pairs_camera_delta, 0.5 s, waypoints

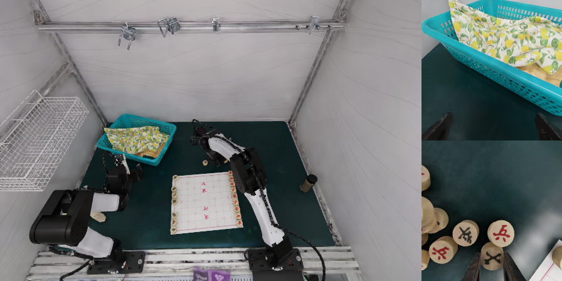R 48 108 1020, 28 43 86, 62 60 -50, 25. L -391 130 926, -23 -40 89, 97 -20 16, 93. Camera 872, 0 -64 -77

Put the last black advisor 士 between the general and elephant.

R: position x=-30 y=-29 z=-63 rotation rx=+5.6 ry=-4.9 rz=-0.7 grip=-5 | L: position x=+0 y=+0 z=+0 rotation rx=+0.0 ry=+0.0 rz=+0.1
